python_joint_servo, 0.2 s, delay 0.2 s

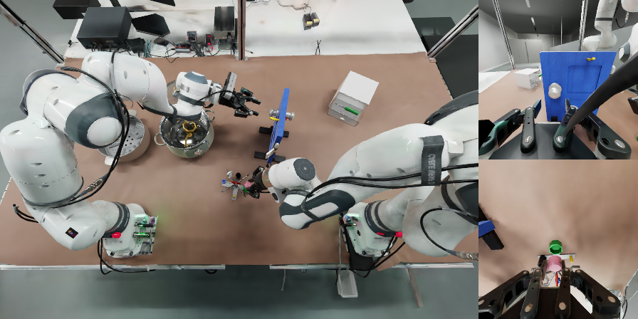R joints 58 14 19 -151 23 191 156, 140 -18 88, 8 42 -91, -98 22 2, 32. L joints -37 34 0 -104 -97 119 136, 463 -56 205, -20 -94 -28, -98 21 0, 56. Camera -51 22 935, 35 1 -94, 0 -100 -1
right.servo_j([1.015, 0.246, 0.333, -2.632, 0.408, 3.340, 2.721])
right.gripper.move(0.032)
left.servo_j([-0.641, 0.592, -0.003, -1.813, -1.699, 2.076, 2.379])
left.gripper.move(0.056)

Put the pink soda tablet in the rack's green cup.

right.servo_j([1.011, 0.255, 0.331, -2.627, 0.396, 3.346, 2.703])
right.gripper.move(0.000)
